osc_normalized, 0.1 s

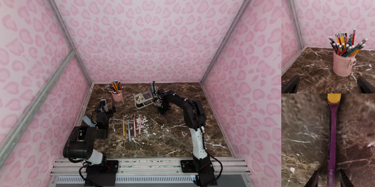R 388 -132 13, -1 -1 -100, 63 -78 0, 34. L 390 314 158, 99 12 -6, 12 -99 -2, 92. Camera -112 51 889, 63 0 -77, 0 -100 -1

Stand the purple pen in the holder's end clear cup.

[0.000, 0.003, 0.000, 0.007, 0.003, 0.010, 1.00, 0.000, 0.000, 0.000, 0.000, 0.000, 0.000, -1.00]
